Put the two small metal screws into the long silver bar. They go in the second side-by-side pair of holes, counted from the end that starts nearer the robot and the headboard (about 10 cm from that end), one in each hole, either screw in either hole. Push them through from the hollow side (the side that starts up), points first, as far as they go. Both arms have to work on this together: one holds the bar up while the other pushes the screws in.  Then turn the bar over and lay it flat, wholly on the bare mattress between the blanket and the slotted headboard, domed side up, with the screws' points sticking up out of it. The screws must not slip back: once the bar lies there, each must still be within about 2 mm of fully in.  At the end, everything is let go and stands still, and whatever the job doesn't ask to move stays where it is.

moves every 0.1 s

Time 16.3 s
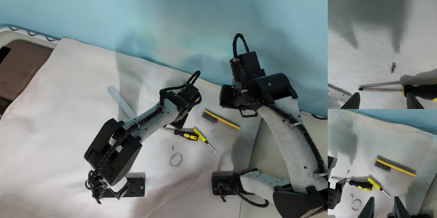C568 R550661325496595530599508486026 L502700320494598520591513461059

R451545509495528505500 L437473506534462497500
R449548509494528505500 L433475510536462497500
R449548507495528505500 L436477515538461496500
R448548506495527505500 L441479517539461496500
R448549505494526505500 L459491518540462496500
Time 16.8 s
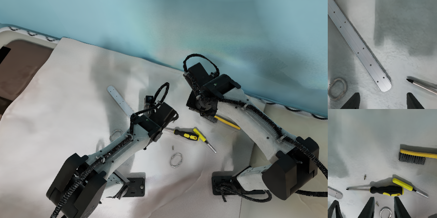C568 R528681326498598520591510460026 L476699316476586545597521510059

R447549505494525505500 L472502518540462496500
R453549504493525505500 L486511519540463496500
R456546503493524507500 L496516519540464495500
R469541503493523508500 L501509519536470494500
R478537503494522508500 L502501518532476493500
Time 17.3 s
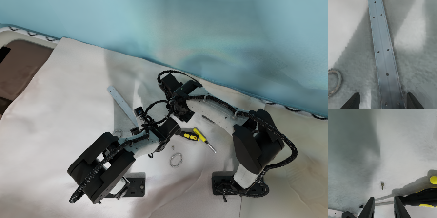C568 R512701328497599512577509437026 L470710318453568556584515552059

R487528502495517507500 L502490516526484493500
R494525498494513504500 L502487514519490494500
R499518496495509502500 L503485512514495496500
R500512495495506501500 L503487511510497498500
R503509494496504499500 L503488509508498499500
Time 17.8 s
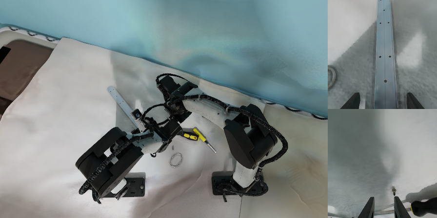C568 R508706329492599511569513429026 L470710320450562560578503562059

R504508494496502499500 L503489509507499499500
R505508493496502498500 L504490508506500499500
R505508493496502498500 L504492507504500499500
R505507494496502498500 L504493505503500499500
R505505495497501498500 L504494504
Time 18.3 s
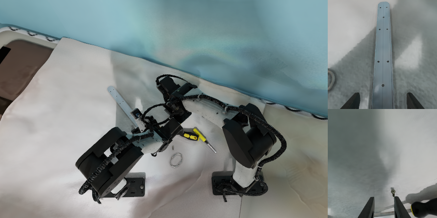C568 R508708328492599509568512427026 L470708321449559562578501563059

R504503496 L503496502
R504501497 L501498501
R503500497 L501499500
R503500498
R503500498
R503500498
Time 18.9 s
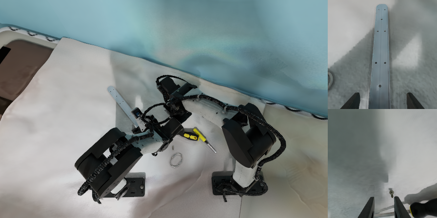C568 R509708328493599508567511427026 L470707322450559563578499563059

R502500498
R501500498
hold
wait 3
R498501499500496500500 L499502499
R497502497500492499500 L499504498
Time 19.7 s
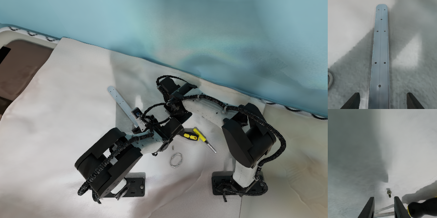C568 R509708327494600507568510427026 L471707322450559563578499563059

R495503494500487499500 L498507498
R493504493500484498500 L498510497500501500500
R495506493499487498500 L497512497
R496508493499490498500 L496515495500501501500
R497508494498493498500 L494516494
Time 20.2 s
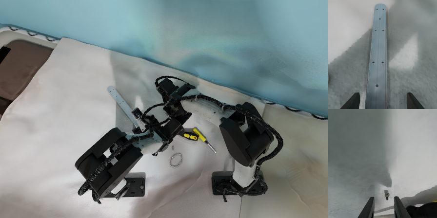C568 R509710326495600505575507434026 L471708322451559565578496562059

R497508495498494498500 L494515494499501503500
R497508495498495498500 L494512495499501503500
R497507496499496499500 L494510495499501503500
R496505496499496499500 L493510495499500503500
R496505496499496499500 L493509494498500504500
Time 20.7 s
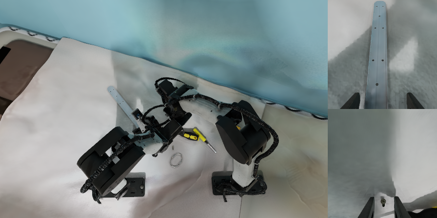C568 R510713325497600503575504434026 L471710322452558565578496562059

R497506496499496499500 L493509494498500504500
R496505496499496499500 L494507495498500503500
R496505496499496499500 L496504497
R497505496499496499500 L498501500
R497505496499496499500
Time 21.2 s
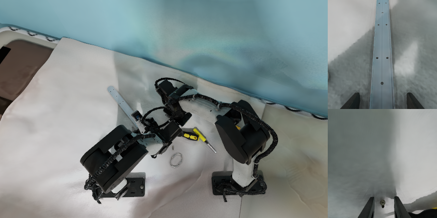C568 R510713325497600503575504434026 L470712321450558564578498562059

R496505496499496499500
R496505496499496499500
R496505496499496499500
R497505496499496499500
R496505496499496499500
R494501497500495500500
R493496498502495501500
R490490499503494502500
R488485501504493503500
R488487500504493503500
R489488500503494503500
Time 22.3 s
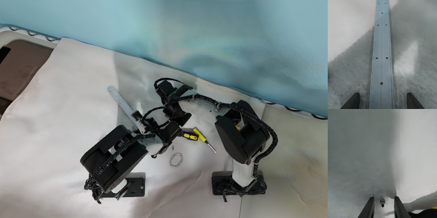C568 R510713325497600503577504436026 L470712321450558565578498562059

R491491500503495502500
R492494501502496502500
R492494501502496502500
R493496500502496501500
R493498500501496501500
R494500499501496500500
R494501499500496500500
R494502499500496500500
R494503498500496500500
R494503498500496500500
R494503498500496500500
R494503498500496500500
R494503498500496500500
R495503499500496500500
R494503499500497500500
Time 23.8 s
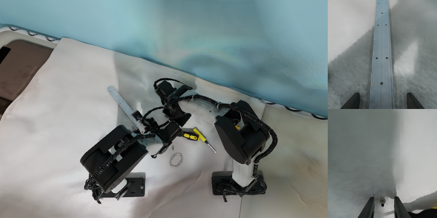C568 R510713325498600502578503437026 L470712321450558565579498562059

R494503498500497500500
R494503498500497500500
R498503499500498500500 L499503499
R501502499500500500500 L498506499
R500502499 L498508500500500500492
R500502499 L501509501501500499492
R500502499500500500487 L501508500500500499483
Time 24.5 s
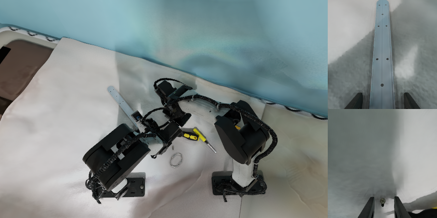C568 R510713325498600502578504437023 L470712321449555566578498562049

R500502499500500500487 L500508498498500499487
R500502499500500499493 L501508497497500498493
R501502499 L502508497497500497500
R501502499 L502508497497501497500
R501502499 L502508497497501497500
R501502499499500499487 L502508497497500497460
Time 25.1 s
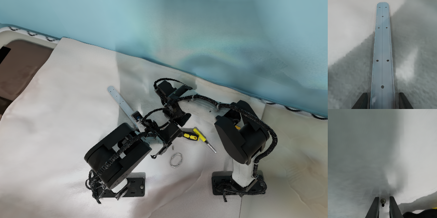C568 R509713325497600503578504437009 L469712322448554567579499562035

R501502499500500499487 L502508497496500497460
R501502499 L503508497496500496470
R501502499 L503508497496500496469
R501502499 L503508497497500496469
R502496500 L503499497498500497490
R503491500 L503489497498500498490
R505485501 L502476497500501499490
R506480502 L502463498501502500490
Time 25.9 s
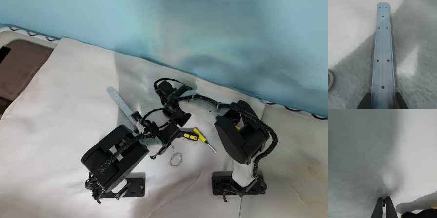C568 R510713324498600501578502437005 L468710320449555565579500562031

R501467503507493500496 L504457502503509499490
R491455508517485503496 L504457505503516500490
R481435511530475506496 L504465505501527499490
R474420510539467508496 L504473506499536499490
R469412514545463510496 L509476511499542497490
